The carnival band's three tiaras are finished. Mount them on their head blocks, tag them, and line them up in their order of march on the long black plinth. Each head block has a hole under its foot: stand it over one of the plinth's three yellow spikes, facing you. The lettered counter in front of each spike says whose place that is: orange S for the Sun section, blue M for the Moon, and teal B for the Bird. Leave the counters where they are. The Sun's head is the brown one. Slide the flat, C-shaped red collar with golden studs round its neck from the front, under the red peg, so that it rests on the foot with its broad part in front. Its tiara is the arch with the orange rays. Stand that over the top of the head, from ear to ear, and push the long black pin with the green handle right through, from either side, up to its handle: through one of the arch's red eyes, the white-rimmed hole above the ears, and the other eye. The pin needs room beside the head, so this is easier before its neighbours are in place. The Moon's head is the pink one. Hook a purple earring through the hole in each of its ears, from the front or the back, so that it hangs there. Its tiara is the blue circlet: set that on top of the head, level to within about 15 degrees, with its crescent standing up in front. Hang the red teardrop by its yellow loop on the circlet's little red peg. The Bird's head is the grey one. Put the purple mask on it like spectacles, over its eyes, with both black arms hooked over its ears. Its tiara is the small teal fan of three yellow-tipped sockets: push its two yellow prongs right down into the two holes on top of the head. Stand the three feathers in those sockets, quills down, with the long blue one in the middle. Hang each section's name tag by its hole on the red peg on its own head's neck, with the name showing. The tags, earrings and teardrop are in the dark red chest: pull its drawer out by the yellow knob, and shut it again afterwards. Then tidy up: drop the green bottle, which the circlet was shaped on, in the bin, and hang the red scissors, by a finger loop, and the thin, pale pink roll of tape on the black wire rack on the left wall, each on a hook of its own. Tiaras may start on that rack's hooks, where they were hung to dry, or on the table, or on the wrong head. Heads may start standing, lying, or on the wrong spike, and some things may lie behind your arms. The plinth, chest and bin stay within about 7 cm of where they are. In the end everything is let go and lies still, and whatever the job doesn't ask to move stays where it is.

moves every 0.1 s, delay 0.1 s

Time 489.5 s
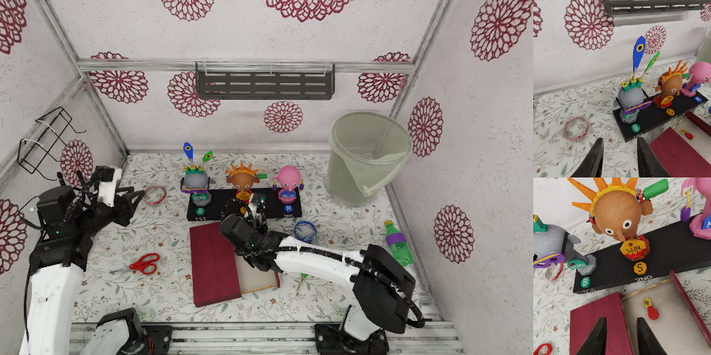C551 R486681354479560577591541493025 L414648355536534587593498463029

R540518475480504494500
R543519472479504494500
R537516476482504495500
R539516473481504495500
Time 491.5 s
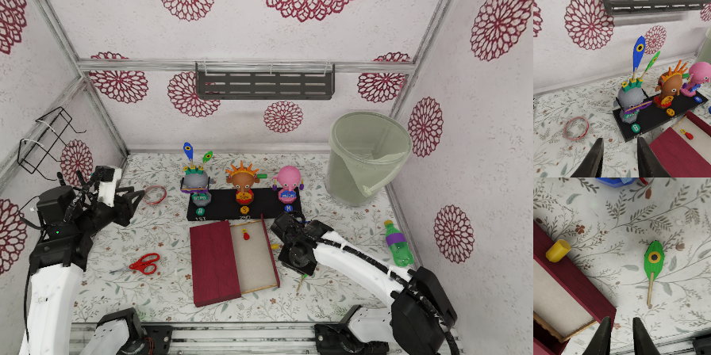C551 R525702326494599512589510455021 L414648355536534587593498463029

R518515482489499496500
R517514483490499495500
R517515483490499495500
R516515483490500495500
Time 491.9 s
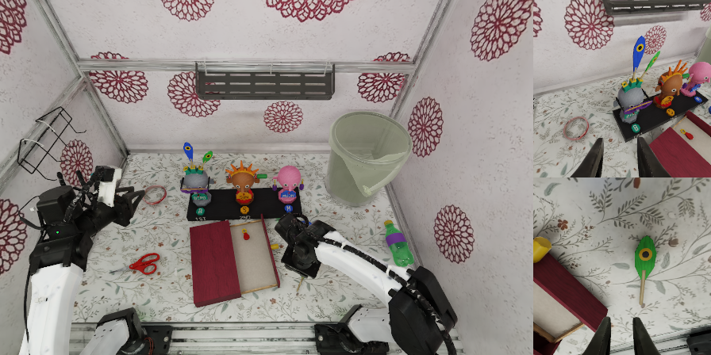C551 R527704325494600507588508454021 L414648355536534587593498463029

R517515484490500495500
R516514485491500495500
R514512486492499495500
R512509486493499495500
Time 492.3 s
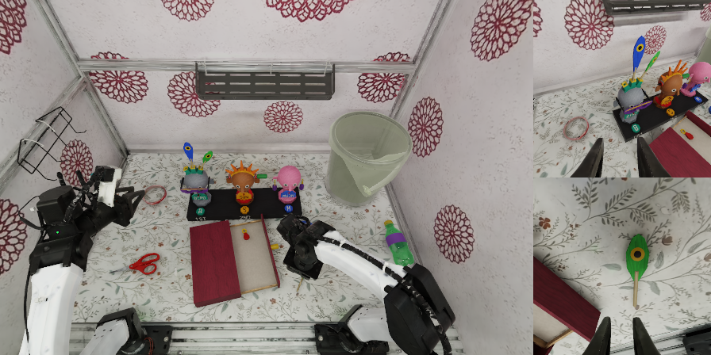C551 R528707324496600503588505453020 L414648355536534587593498463029

R511508487494499496500
R511507488495499496500
R511507488495499496500
R510506488495499496500
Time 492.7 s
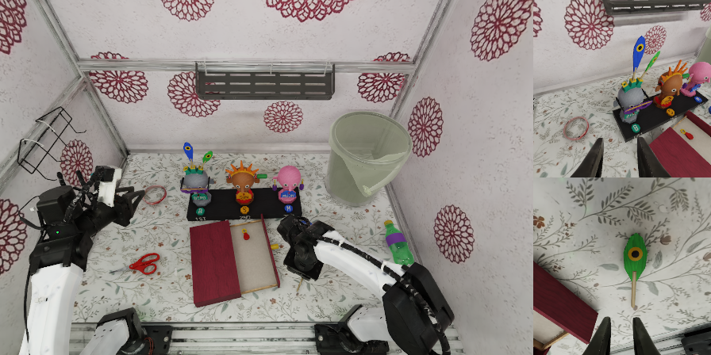C551 R529707323497600502588504453020 L414648355536534587593498463029

R509505490495499497500
R506503493497499498500
R505502495
R503501496
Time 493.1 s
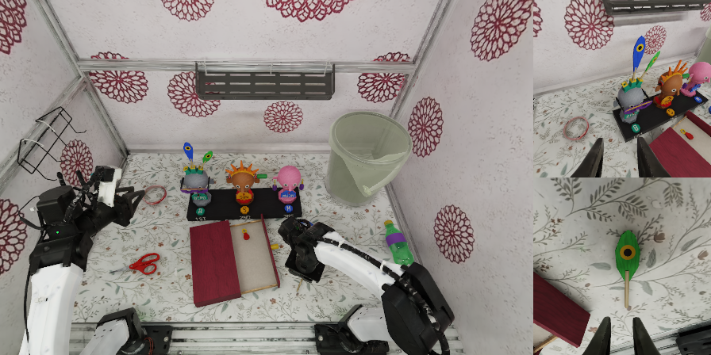C551 R530709321498600500589501454020 L414648355536534587593498463029

R501500498
hold
hold
hold
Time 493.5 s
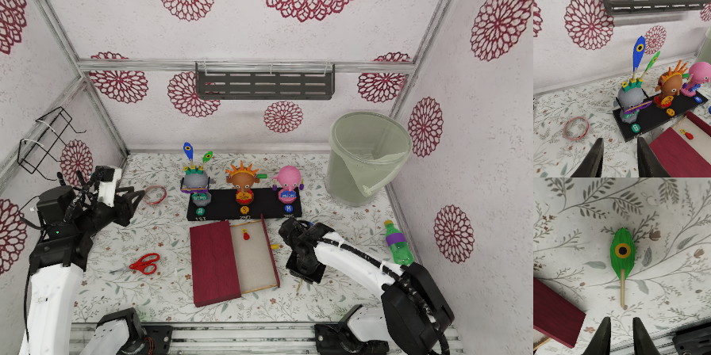C551 R531709321499600499589500454020 L414648355536534587593498463029

R499510503501501501500
R497518506502501501500
R496522508503501502500
R495520509504500502500
R494516509504500502500
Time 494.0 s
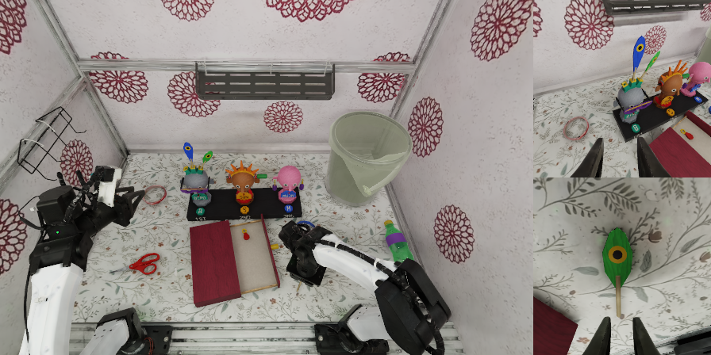C551 R531715320500600498589499454020 L414648355536534587593498463029

R495514508503500502500
R495511507503500502500
R496510505
R497509504502500501500
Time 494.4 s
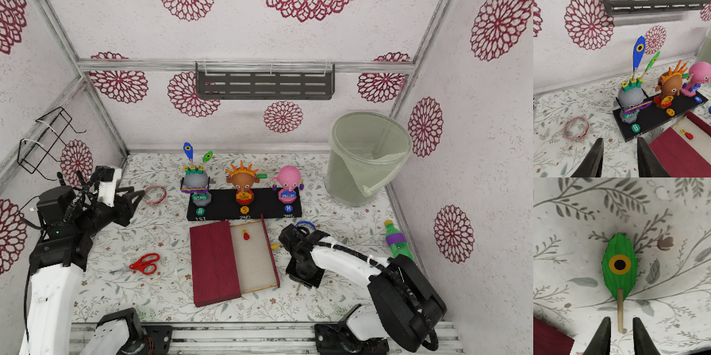C551 R531718321499600499589500454020 L414648355536534587593498463029

R498509503
R499509503501500500500
R499507503
R498505503
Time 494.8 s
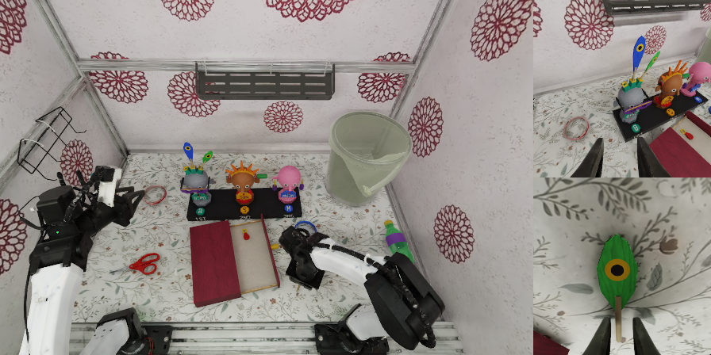C551 R532721320499600498589500454020 L414648355536534587593498463029

R497503504
R497502504
R498502504
R498502503
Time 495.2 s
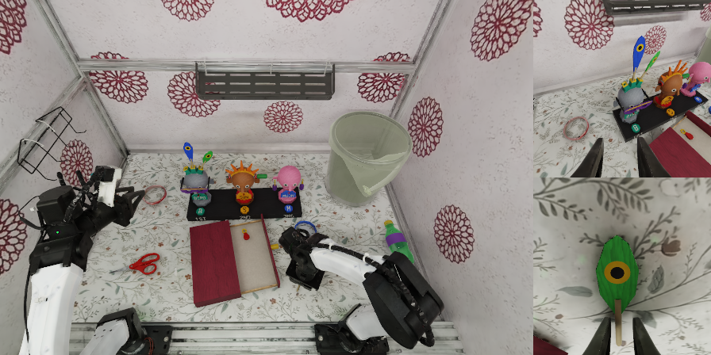C551 R531721320499600499589500454020 L414648355536534587593498463029

R498501503
R499501502500500499480
R500500501500501499480
R500500502500501500494
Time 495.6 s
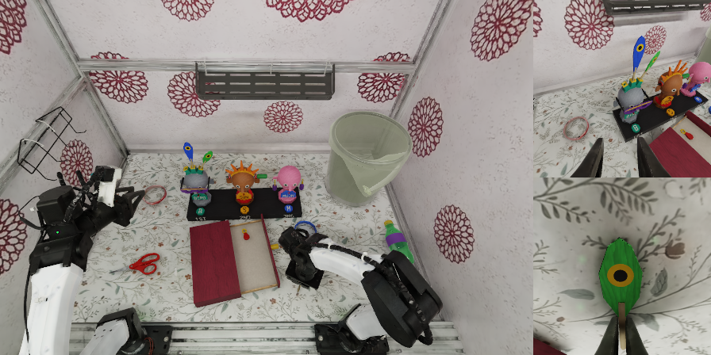C551 R531722321499600498589500454005 L414648355536534587593498463029

hold
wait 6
R503486498499500499497
R505472496498500498497
R503456499503497497497
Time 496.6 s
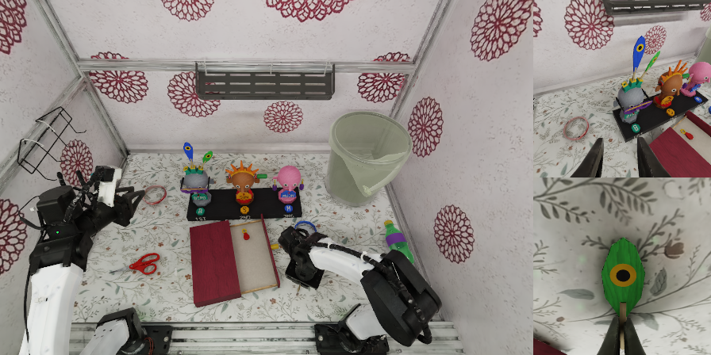C551 R531720321500600498588499453005 L414648355536534587593498463029

R501447499507494497497
R497445502513490496497
R493447504516487495497
R486453510518486494497
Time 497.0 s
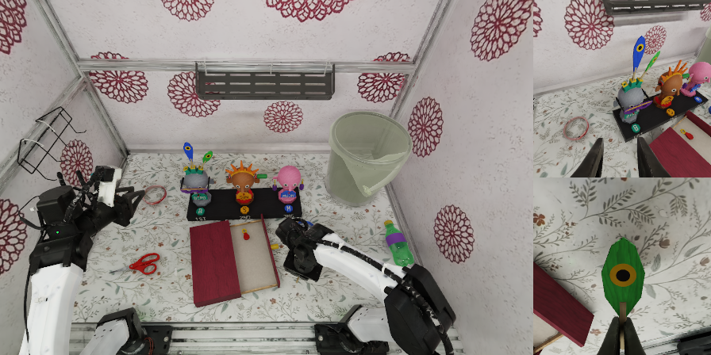C551 R527704324499600510592505461005 L414648355536534587593498463029

R482456516520485494497
R476460521521485494497
R472463526522485494497
R470468528521486494497
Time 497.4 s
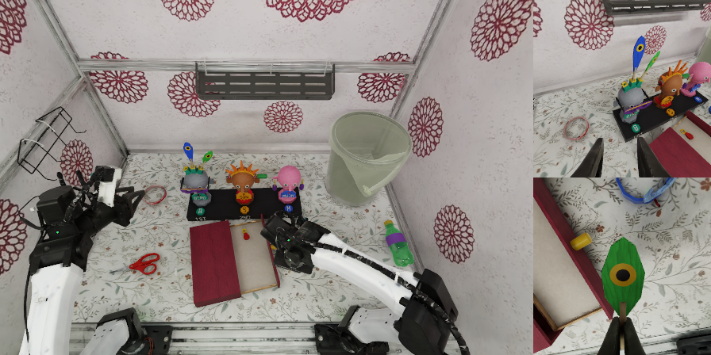C551 R518691328500596528597507477005 L414648355536534587593498463029

R470471529521486495497
R473474527519488497497
R470473527519488498497
R467472528519488499497
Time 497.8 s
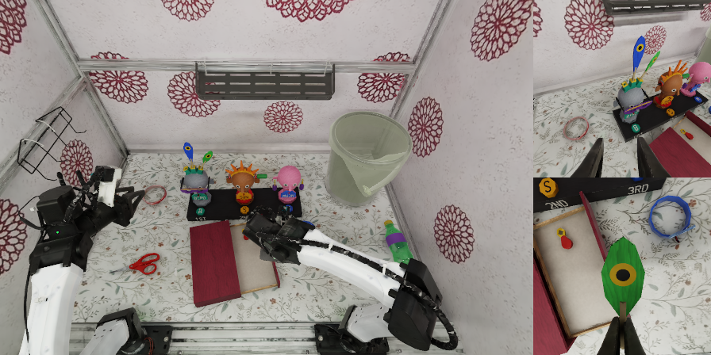C551 R510686335500591542599504490005 L414648355536534587593498463029

R464471529519488499497
R463471529519488500497
R462470530519488500497
R460469530519488500497
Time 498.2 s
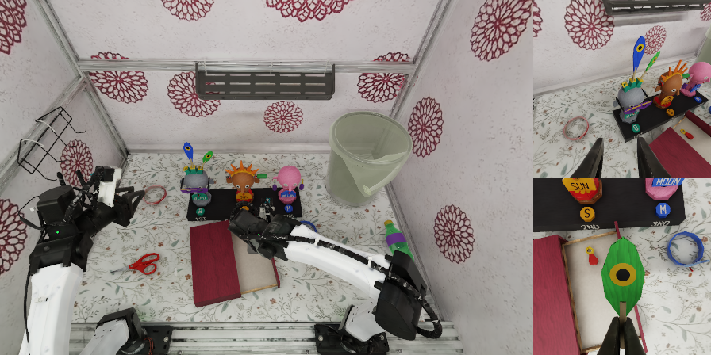C551 R499681342497585553600503502005 L414648355536534587593498463029

R459468531520488500497
R458468531520488500497
R458467530520488500497
R468471523516491501497
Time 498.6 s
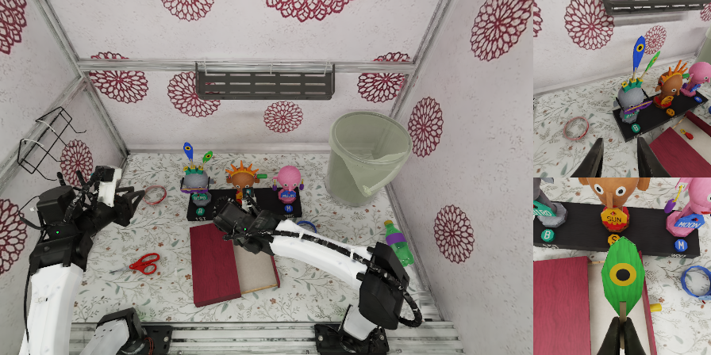C551 R488677350492577563599499514005 L414648355536534587593498463029

R467470523516492502497
R466469524516491502497
R459466528518490502497
R468470521515492502497
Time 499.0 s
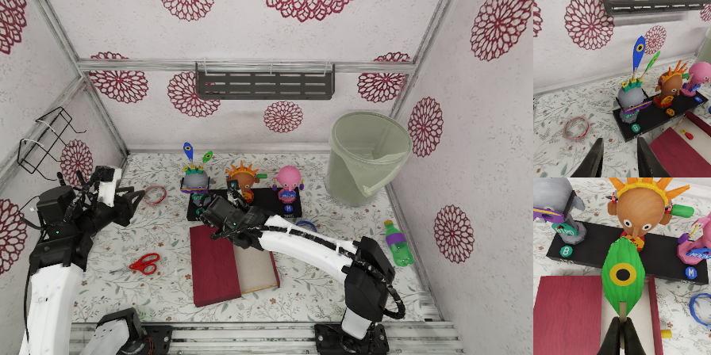C551 R479673357488571569597495522005 L414648355536534587593498463029

R468469522515492502497
R466467524516492502497
R460464529518491503497
R469468523515493503497
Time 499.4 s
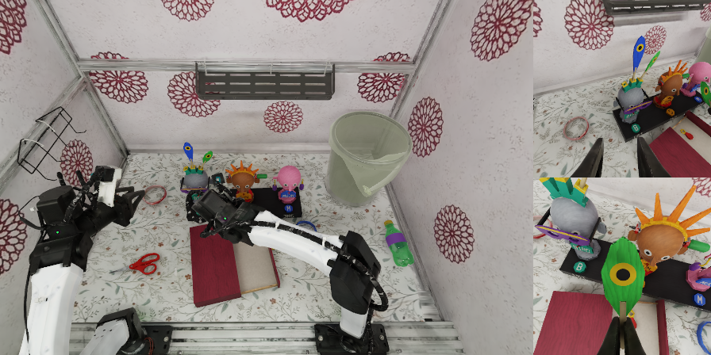C551 R470670363483564575595491530005 L414648355536534587593498463029

R469467523515493503497
R466465525516492503497
R460462530518491504497
R471467523515494504497
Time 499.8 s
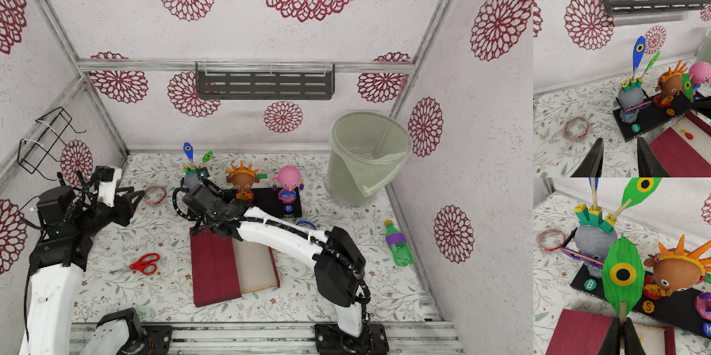C551 R460667369477557578592486537005 L414648355536534587593498463029

R472467524516493504497
R469464526516492504497
R462460531518491505497
R470464524515493506497
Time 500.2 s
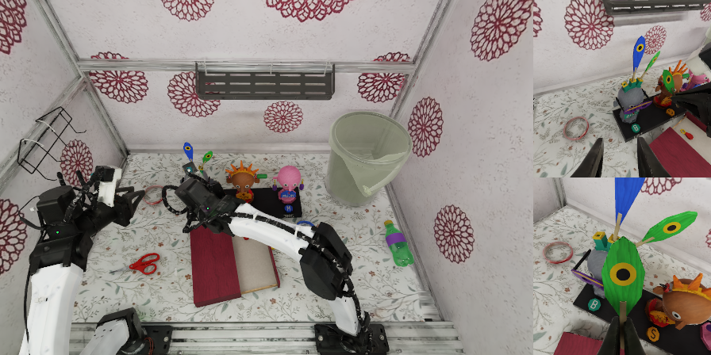C551 R451664376472550582588480542005 L414648355536534587593498463029

R469466522515491505497
R466466523516490505497
R459463528518488506497
R469467521515491506497
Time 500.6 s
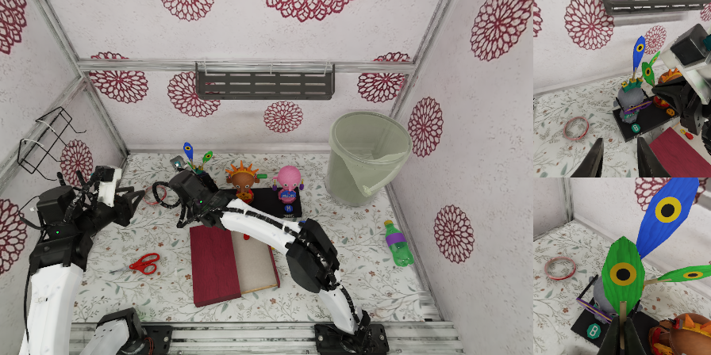C551 R443662383466542584585474547005 L414648355536534587593498463029

R473469519514491506497
R475468518514491506497
R474466519514491507497
R477469517513492507497
